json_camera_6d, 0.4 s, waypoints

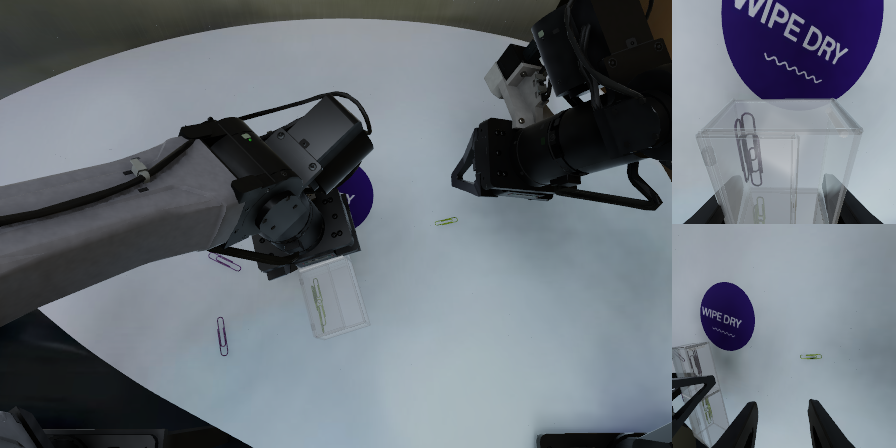R 155 -51 524, -35 13 93, 94 4 35, 38. L -19 30 572, 22 29 93, 94 -31 -13, 60. Camera 599, 0 -37 -93
{"right": {"position": [0.155, -0.051, 0.524], "rotation": [-0.005, -0.991, 0.132, 0.936, 0.042, 0.350], "gripper": 0.038}, "left": {"position": [-0.019, 0.030, 0.572], "rotation": [-0.255, -0.904, 0.345, 0.941, -0.313, -0.126], "gripper": 0.060}}

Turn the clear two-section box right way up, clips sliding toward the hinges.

{"right": {"position": [0.170, -0.043, 0.542], "rotation": [0.011, -0.991, 0.134, 0.999, 0.017, 0.045], "gripper": 0.038}, "left": {"position": [-0.033, 0.044, 0.593], "rotation": [-0.350, -0.871, 0.345, 0.937, -0.320, 0.144], "gripper": 0.056}}
